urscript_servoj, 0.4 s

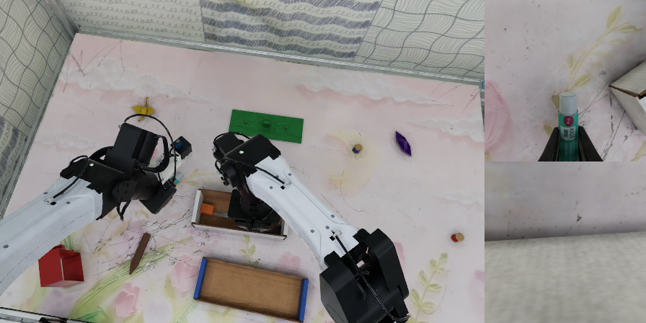R joints 43 141 120 -84 -7 42, 285 -4 28, -28 -8 -96, 1 -100 8, 19. L joints -14 95 56 -31 5 20, 337 202 51, 28 -19 -94, -57 -82 0, 18. Camera 150 12 767, 35 4 -94, 15 -99 1
servoj([0.7562, 2.4561, 2.0951, -1.4707, -0.1269, 0.7415]) # right
rq_move(199) # right
servoj([-0.2410, 1.6507, 0.9718, -0.5465, 0.0802, 0.3459]) # left
rq_move(202) # left

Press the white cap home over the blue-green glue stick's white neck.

servoj([0.7562, 2.4529, 2.0886, -1.4649, -0.1275, 0.7415]) # right
rq_move(220) # right
rq_move(218) # left
